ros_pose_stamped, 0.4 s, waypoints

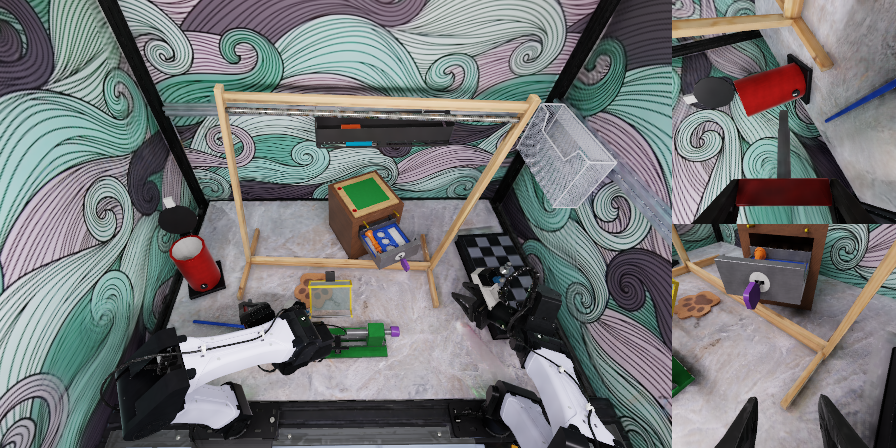R 265 -259 155, 75 56 -35, 61 -79 3, 40. L 189 277 177, 65 65 -40, -44 -11 -89, 61. Camera -128 68 888, 65 0 -76, -1 -100 0
right_pose: {position: {x: 0.2655, y: -0.2588, z: 0.1554}, orientation: {x: -0.776, y: -0.271, z: -0.543, w: 0.172}}
right_gripper: {position: 0.0398}
left_pose: {position: {x: 0.1888, y: 0.2773, z: 0.1770}, orientation: {x: -0.728, y: 0.409, z: -0.149, w: 0.529}}
left_gripper: {position: 0.0612}

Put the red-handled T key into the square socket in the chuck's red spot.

right_pose: {position: {x: 0.2117, y: -0.1491, z: 0.1489}, orientation: {x: -0.732, y: -0.421, z: -0.466, w: 0.265}}
right_gripper: {position: 0.0396}
left_pose: {position: {x: 0.1842, y: 0.2390, z: 0.1781}, orientation: {x: -0.604, y: 0.572, z: -0.123, w: 0.541}}
left_gripper: {position: 0.0503}
